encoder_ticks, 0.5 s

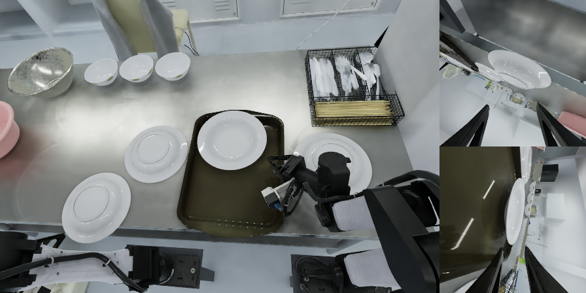R joints 11 89 10 54 -37 -106, 287 -72 73, 60 73 -33, 20 26 94, 31. L joints 103 116 82 -87 39 -81, 45 513 101, 70 -25 -67, -9 90 -42, 71. Camera -24 -23 713, 49 15 -86, 7 -99 -13
2173,3060,2162,2661,1630,841,31,3220,3364,2981,1053,2495,1128,71

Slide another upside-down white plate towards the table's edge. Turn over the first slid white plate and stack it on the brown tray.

2111,2874,2383,2134,1673,1012,42,3377,3434,2839,1037,2645,862,71
